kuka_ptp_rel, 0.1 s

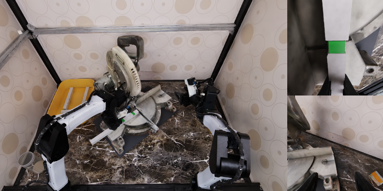R joints -9 89 53 17 -37 -12, 455 -273 218, 83 49 -27, 50 -86 -1, 61. L joints -36 110 94 -74 -2 15, 296 97 117, 0 3 -100, -77 -64 -2, 20. Camera -129 -65 882, 64 0 -77, -1 -100 -1

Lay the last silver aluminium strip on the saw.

R: GRIP(62.1)
L: PTP_REL {A1 -0.01, A2 -0.02, A3 -0.13, A4 0.13, A5 -0.10, A6 -0.20}
L: GRIP(0.0)
